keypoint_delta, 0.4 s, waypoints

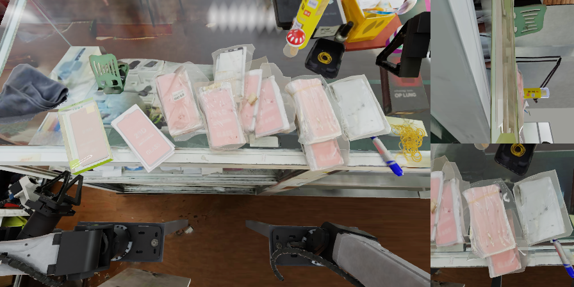R 278 252 200, 1 88 47, 100 1 -4, 93. L -367 550 86, 40 3 92, 5 -100 1, 55. Camera 558, -1 95 31, 100 1 0

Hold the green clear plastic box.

L507499515490549503498439504
